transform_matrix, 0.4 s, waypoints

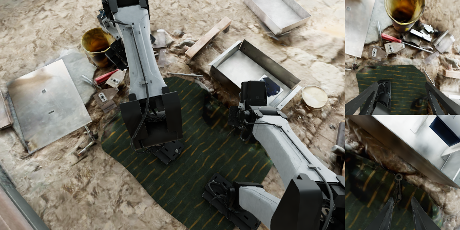R 246 -24 44, 42 8 -90, 46 -88 13, 37. L 106 370 205, 3 36 -93, 100 -1 3, 95. Camera -118 0 688, 29 25 -92, 65 -76 0
right matrix: 0.782 0.458 0.422 0.246 0.470 -0.879 0.082 -0.024 0.408 0.134 -0.903 0.044; gripper: 0.037
left matrix: -0.003 1.000 0.029 0.106 0.935 -0.007 0.355 0.370 0.355 0.028 -0.934 0.205; gripper: 0.095

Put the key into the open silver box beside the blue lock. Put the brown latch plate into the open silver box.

right matrix: 0.775 0.438 0.455 0.251 0.456 -0.887 0.077 -0.023 0.437 0.148 -0.887 0.047; gripper: 0.036
left matrix: -0.474 0.869 -0.144 0.046 0.822 0.495 0.281 0.404 0.315 0.015 -0.949 0.167
